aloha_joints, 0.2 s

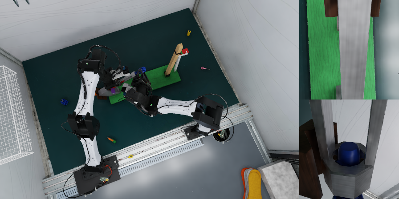R joints 53 99 59 10 68 -92, 369 -76 200, 94 -31 -18, 30 42 86, 27. L joints -24 130 126 -83 26 67, 381 55 137, -13 -42 -90, -99 6 12, 28. Camera 9 12 1093, 23 -8 -97, -34 -94 0
[-0.422, 2.268, 2.200, -1.451, 0.453, 1.171, 0.30, 0.917, 1.721, 1.031, 0.178, 1.191, -1.598, 0.30]

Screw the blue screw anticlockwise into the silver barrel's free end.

[-0.423, 2.270, 2.203, -1.456, 0.453, 1.175, 0.00, 0.903, 1.759, 0.809, 0.847, 1.118, -1.942, 0.00]
